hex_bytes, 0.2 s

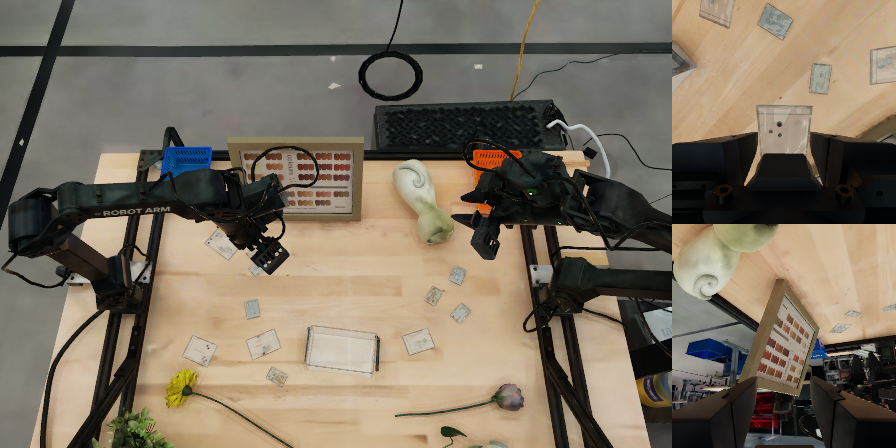R 218 797 382, -67 67 32, -43 0 -90, 36. L -160 906 346, 22 97 -3, -68 18 72, 43. Camera 1047, -1 91 40, 100 1 0

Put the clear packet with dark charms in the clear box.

8008008008008008008C080A77081C7FA7FC799FFF
